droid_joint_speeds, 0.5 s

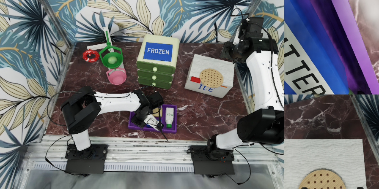R joints -6 85 91 -56 7 9, 388 -369 287, 60 -19 -77, -30 -95 -1, 50. L joints -60 105 64 -48 -2 61, 160 32 26, 2 0 -100, -85 52 -1, 53. Camera -127 11 844, 48 3 -88, 1 -100 -2

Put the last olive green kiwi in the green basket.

[0.00, 0.00, 0.00, 0.00, 0.00, 0.00, 0.44, 0.00, 0.00, 0.00, 0.00, 0.00, 0.00, 0.54]
